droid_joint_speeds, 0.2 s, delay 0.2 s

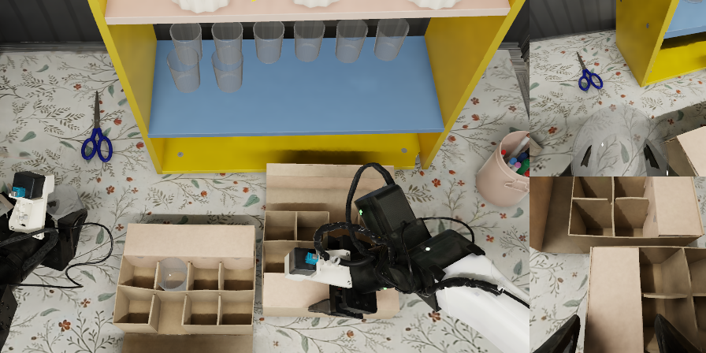R joints 26 79 45 -33 -33 -55, 214 -88 91, 3 64 -77, 100 -3 1, 67. L joints 12 65 24 6 26 16, 327 300 121, 81 -29 -51, -32 -95 2, 45. Camera 2 -8 869, 46 0 -89, -1 -100 0

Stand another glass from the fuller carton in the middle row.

[0.00, 0.00, 0.00, 0.00, 0.00, 0.00, 0.26, -1.37, 0.32, 0.56, 0.16, -1.69, -0.98, 0.57]
